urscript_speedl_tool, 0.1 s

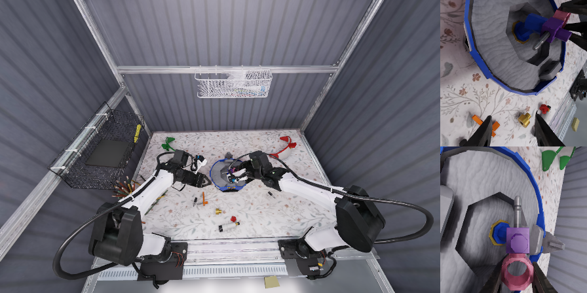R 83 669 396, -57 65 50, -24 -71 66, 31. L -74 673 329, 69 71 13, 69 -58 -44, 43. Camera 792, -1 77 64, 100 1 0

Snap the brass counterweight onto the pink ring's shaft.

speedl(in_tool([0.000, 0.000, 0.000, 0.00, 0.00, 0.00]), a=5) # right
rq_move(206) # right
speedl(in_tool([-0.070, 0.016, 0.020, -0.06, -0.05, 0.65]), a=5) # left
rq_move(132) # left
